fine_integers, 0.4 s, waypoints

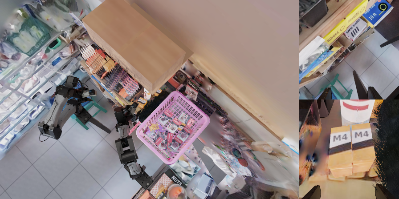R 300 19 38, 81 12 -57, 15 -99 0, 67. L 130 278 117, 42 -37 -82, -67 -74 -1, 43. Camera 120 -297 1501, 20 19 -96, 70 -71 0
30039,1885,3830,-27164,-2079,-14171,6655,12991,27779,11651,26290,-10144,8204,4337

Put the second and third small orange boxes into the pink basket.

33154,2434,3430,-27113,-1747,-14653,6764,13016,27772,11699,26257,-10157,8247,4428
